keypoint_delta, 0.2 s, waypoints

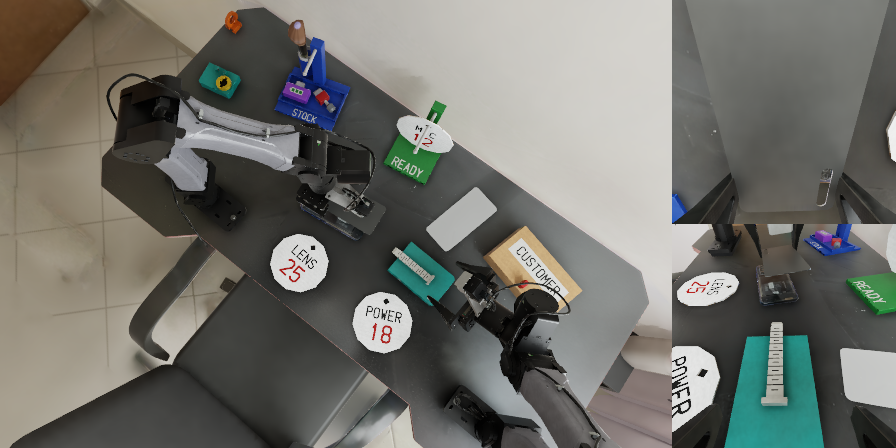R 233 883 47, -67 44 60, 67 0 74, 92. L -18 892 245, 11 99 0, -53 6 -85, 69. Camera 952, 0 98 19, 100 0 0

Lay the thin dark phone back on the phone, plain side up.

R498531493497504490497500501 L494525500483495511463507486
